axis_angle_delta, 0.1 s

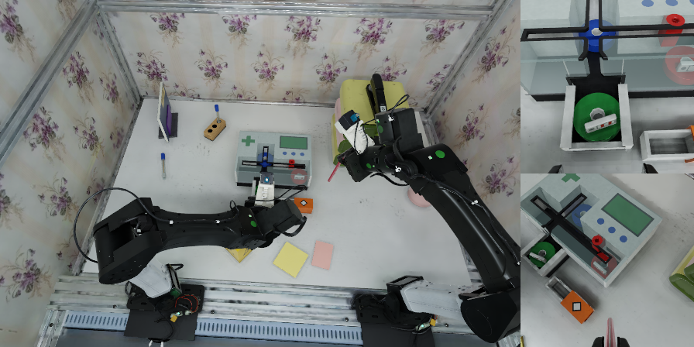R 301 -139 268, 54 43 -73, 64 -77 2, 6. L 257 51 112, 82 -2 -57, -4 -100 -1, 46. Camera -157 49 885, 54 2 -84, 5 -100 1

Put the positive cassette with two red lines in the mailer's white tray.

right gripper: 0.0
left position: 2.5 0.1 -0.7; rotation: -0.06 0.16 0.98 12.1; gripper: 4.6
